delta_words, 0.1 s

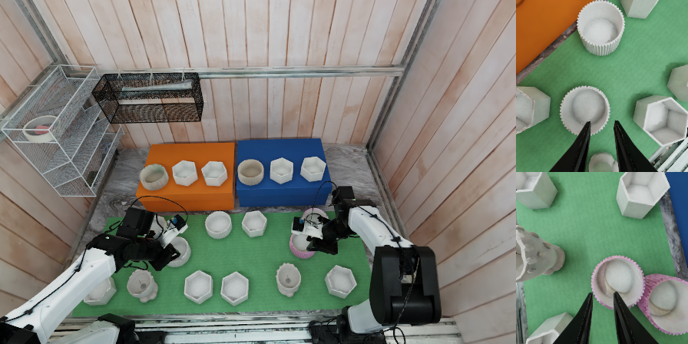R 155 809 375, -49 87 6, 15 2 99, 30. L -271 795 347, 33 88 33, 73 -1 -69, 29. Camera 885, -1 77 64, 100 1 0

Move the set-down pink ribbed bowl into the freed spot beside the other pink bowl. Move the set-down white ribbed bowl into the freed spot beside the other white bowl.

R right 1 up 5 near 11 tipaway 1 ccw 2 tipleft 2 open 1 L down 10 near 8 tipnear 1 tipleft 1 open 1
